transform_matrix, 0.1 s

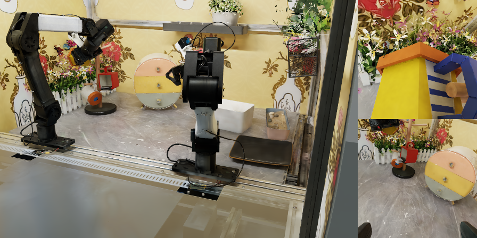R 235 -124 273, 46 87 -19, 88 -43 20, 94. L 324 356 274, 49 70 -51, 87 -36 35, 68. Camera -887 -568 528, 87 34 -34, 37 -93 0
right matrix: -0.086 0.882 0.463 0.235 0.260 -0.428 0.865 -0.124 0.962 0.195 -0.193 0.273; gripper: 0.094
left matrix: -0.060 0.867 0.495 0.324 0.618 -0.357 0.701 0.356 0.784 0.348 -0.514 0.274; gripper: 0.068

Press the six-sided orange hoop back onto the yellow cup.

right matrix: -0.087 0.881 0.465 0.235 0.261 -0.430 0.864 -0.124 0.961 0.197 -0.192 0.273
left matrix: -0.041 0.866 0.499 0.339 0.618 -0.371 0.694 0.351 0.785 0.336 -0.519 0.271; gripper: 0.057
